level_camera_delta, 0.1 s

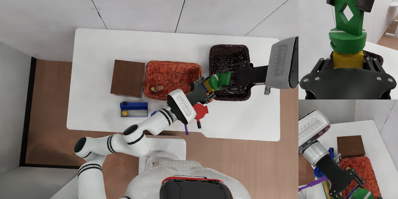R 239 511 103, -48 87 9, 20 1 98, 44. L 214 599 99, 79 29 54, 54 10 -84, 44. Camera 955, -1 100 8, 100 1 0

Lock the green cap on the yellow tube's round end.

R499506500500500500456 L500500500500500500456
